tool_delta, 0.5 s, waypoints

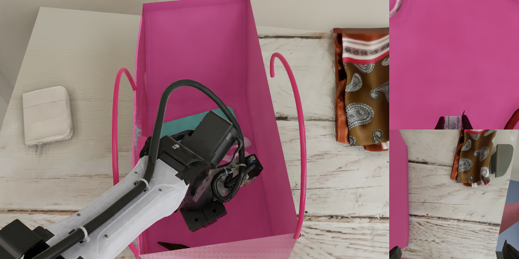R 296 499 220, -3 88 47, 100 -1 9, 92. L 16 763 207, 20 98 5, 44 -5 -90, 13. Camera 802, 0 91 42, 100 0 0

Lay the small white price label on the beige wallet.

R500500500 L512495481503505500499
